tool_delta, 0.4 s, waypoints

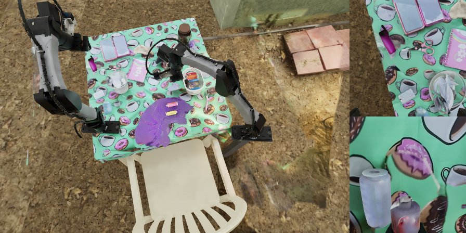R -5 940 589, -9 99 7, -25 -9 96, 21. L -427 696 601, 2 89 45, 100 -2 -2, 93. Camera 997, 0 93 36, 100 0 0

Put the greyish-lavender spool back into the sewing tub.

R462485429501499502488 L500500500
